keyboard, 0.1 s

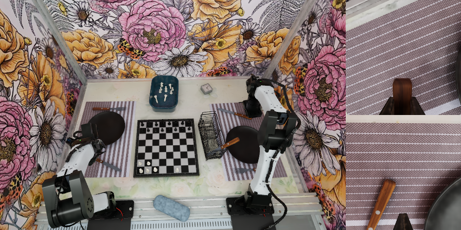R 418 869 532, 22 98 -1, 8 -3 -100, 0. L -397 879 314, -42 90 13, 37 4 93, 17. Camera 927, 0 85 53, 100 0 0

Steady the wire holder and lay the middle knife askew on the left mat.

L> a1 f4 w1 l1 x4
